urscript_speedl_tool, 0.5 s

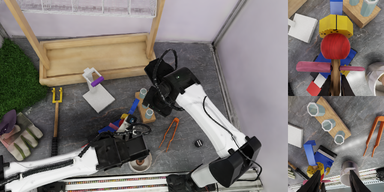R 111 674 275, -14 99 7, 89 16 -44, 49. L -16 734 171, 2 84 54, 89 23 -40, 12. Camera 865, 10 90 43, 99 -11 0

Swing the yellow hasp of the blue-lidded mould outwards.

speedl(in_tool([-0.010, 0.123, 0.068, -0.15, -0.02, 0.03]), a=5) # right
rq_move(92) # right
speedl(in_tool([-0.006, -0.029, -0.059, 0.02, 0.09, -0.03]), a=5) # left
rq_move(255) # left
